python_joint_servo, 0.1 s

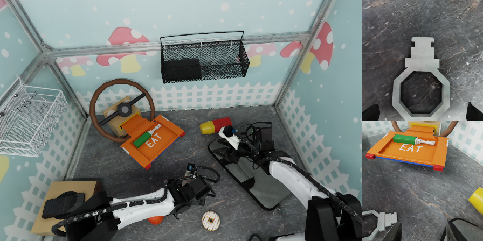R joints 5 85 52 -6 -49 -32, 367 -144 183, 44 79 -42, 87 -49 0, 44. L joints -63 104 64 -27 -22 -43, 242 -19 54, 50 -15 -85, -26 -97 2, 91. Camera -50 1 861, 64 0 -77, -4 -100 -3
right.servo_j([0.093, 1.478, 0.908, -0.112, -0.848, -0.552])
right.gripper.move(0.044)
left.servo_j([-1.104, 1.811, 1.114, -0.469, -0.383, -0.745])
left.gripper.move(0.091)

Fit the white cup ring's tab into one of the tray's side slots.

left.servo_j([-1.083, 1.882, 1.097, -0.379, -0.368, -0.711])
left.gripper.move(0.092)
